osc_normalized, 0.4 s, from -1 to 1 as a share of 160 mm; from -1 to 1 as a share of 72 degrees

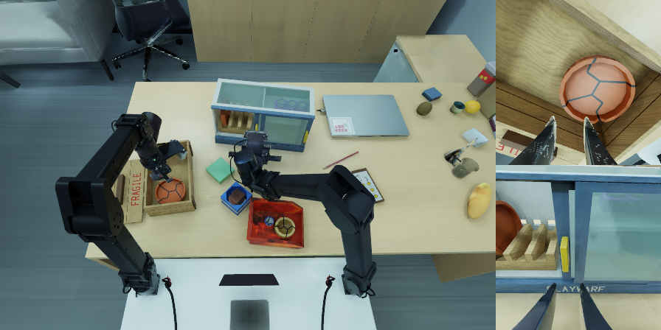R 437 -19 116, 95 -13 -27, -13 -99 1, 23. L 313 298 100, -1 0 -100, -76 -65 1, 27. Camera -113 30 866, 52 -2 -85, 0 -100 2

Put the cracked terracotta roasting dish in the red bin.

[0.000, 0.000, 0.000, 0.000, 0.000, 0.000, 0.49, 0.079, -0.044, -0.114, 0.003, -0.003, -0.230, 0.39]
